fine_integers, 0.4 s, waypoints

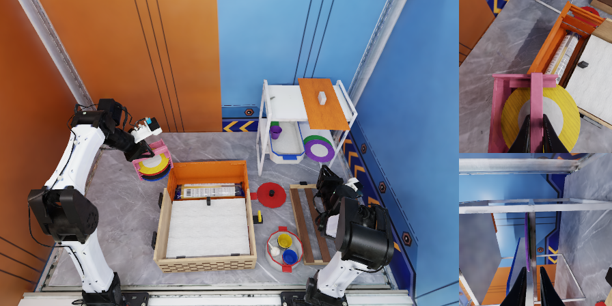R 407 -399 160, 100 -6 -5, -5 3 -100, 16. L 419 225 248, 28 -48 -83, -86 -50 0, 14. Camera -140 -52 891, 65 0 -76, -1 -100 -1
40745,-39904,15985,-11947,12983,-12081,1576,41915,22468,24799,23943,-13750,7243,1392

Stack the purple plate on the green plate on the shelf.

40670,-39785,16887,-11843,12800,-12224,1556,39449,26229,22470,22242,-15706,7244,0
